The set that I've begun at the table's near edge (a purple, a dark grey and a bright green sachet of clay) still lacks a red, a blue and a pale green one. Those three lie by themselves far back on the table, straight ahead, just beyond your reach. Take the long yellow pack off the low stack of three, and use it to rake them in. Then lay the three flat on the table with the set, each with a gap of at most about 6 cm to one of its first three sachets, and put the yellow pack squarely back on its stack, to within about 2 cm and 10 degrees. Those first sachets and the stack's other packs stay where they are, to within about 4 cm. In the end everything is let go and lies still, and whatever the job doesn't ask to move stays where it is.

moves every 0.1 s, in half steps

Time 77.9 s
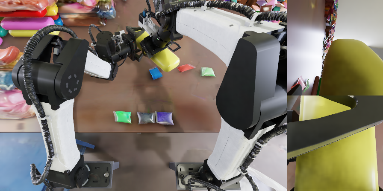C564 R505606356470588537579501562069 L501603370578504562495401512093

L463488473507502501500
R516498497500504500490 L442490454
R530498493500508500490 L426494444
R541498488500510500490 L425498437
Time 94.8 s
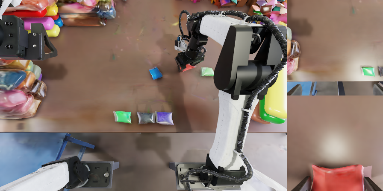C564 R549635353500600499590500544066 L434559308500590544600500500093

R499502498498500501495
R499504498498500501495
R498504496498500501495
R499502498498500501495
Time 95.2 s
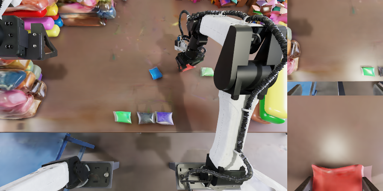C564 R549635353500600499590500544061 L434559308500590544600500500093

R499502498498500501495
R499502498498500501495
R498502496498500501495
R499480498498500501509
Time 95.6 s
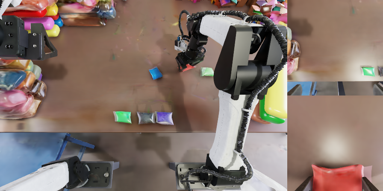C564 R549635353500600499590500544060 L434559308500590544600500500093

R499456498
R477428478505506502500
R453402460513512505500
R435406444521518508500
